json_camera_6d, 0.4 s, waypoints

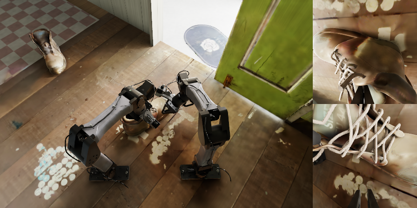R 40 37 967, -62 50 61, 36 -50 78, 12. L -70 51 924, 6 31 95, -68 71 -19, 4. Camera 1008, -3 -51 -86
{"right": {"position": [0.040, 0.037, 0.967], "rotation": [-0.695, -0.707, -0.132, 0.363, -0.503, 0.784], "gripper": 0.012}, "left": {"position": [-0.070, 0.051, 0.924], "rotation": [0.728, 0.636, -0.254, -0.683, 0.706, -0.189], "gripper": 0.004}}

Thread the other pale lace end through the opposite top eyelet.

{"right": {"position": [0.040, 0.037, 0.967], "rotation": [-0.695, -0.707, -0.133, 0.362, -0.503, 0.785], "gripper": 0.012}, "left": {"position": [-0.070, 0.051, 0.924], "rotation": [0.728, 0.636, -0.254, -0.683, 0.706, -0.189], "gripper": 0.019}}
